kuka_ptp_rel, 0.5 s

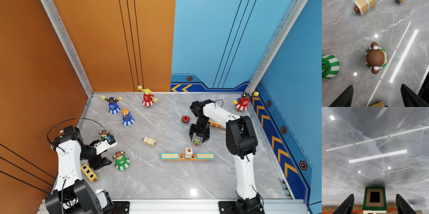R joints 20 128 101 -75 -8 33, 346 -150 27, -25 6 -97, -23 -97 0, 64. L joints 28 70 55 -75 30 89, 200 316 135, 22 -45 -87, -87 -49 3, 71. Camera -122 63 883, 64 0 -77, 0 -100 0

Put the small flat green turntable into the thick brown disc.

R: PTP_REL {A1 0.02, A2 -0.01, A3 -0.10, A4 0.08, A5 0.00, A6 0.02}
R: GRIP(63.9)
L: GRIP(71.4)
